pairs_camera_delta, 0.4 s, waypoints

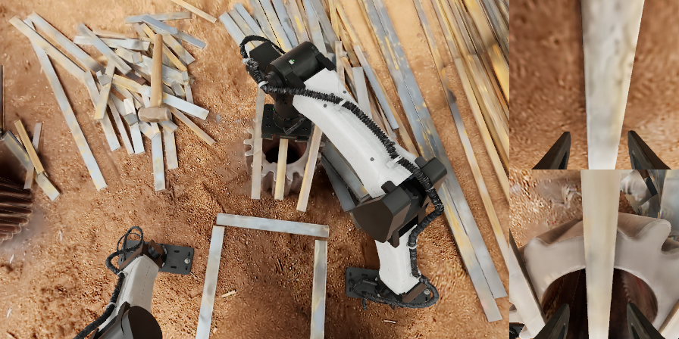R 71 -79 621, 4 29 96, 99 10 -7, 54. L 4 486 591, 7 24 97, -10 97 -23, 53. Camera 727, -6 -30 -95

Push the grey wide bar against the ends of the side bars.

R: position x=+0 y=+0 z=+0 grip=-1 | L: position x=-3 y=-48 z=+12 rotation rx=+5.9 ry=-1.1 rz=-0.2 grip=+1
